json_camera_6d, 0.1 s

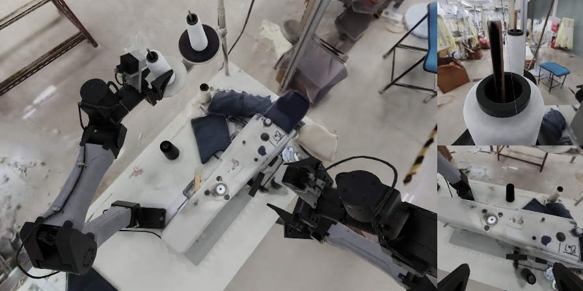R 136 88 522, -67 -16 72, 44 -87 21, 92. L -151 -206 636, 65 -72 24, 76 64 -15, 52. Camera 890, -2 -25 -97
{"right": {"position": [0.136, 0.088, 0.522], "rotation": [-0.597, -0.462, -0.656, 0.441, -0.872, 0.213], "gripper": 0.092}, "left": {"position": [-0.151, -0.206, 0.636], "rotation": [0.046, -0.281, -0.959, 0.756, 0.637, -0.151], "gripper": 0.052}}

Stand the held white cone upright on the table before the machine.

{"right": {"position": [0.136, 0.088, 0.522], "rotation": [-0.596, -0.462, -0.656, 0.441, -0.872, 0.213], "gripper": 0.092}, "left": {"position": [-0.152, -0.206, 0.627], "rotation": [0.049, -0.300, -0.953, 0.756, 0.635, -0.161], "gripper": 0.036}}
